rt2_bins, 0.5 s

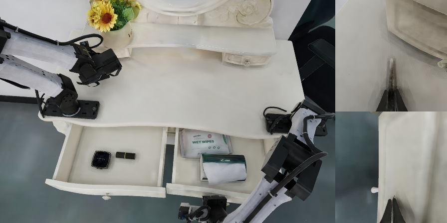R -259 -106 67, 58 26 -77, 79 0 61, 0. L 168 351 166, 59 29 -75, 43 -90 -1, 9. Camera -384 0 908, 47 6 -88, 9 -100 -1

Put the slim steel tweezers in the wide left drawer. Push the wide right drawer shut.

0 183 130 129 113 87 110 255 127 127 137 128 128 128 255
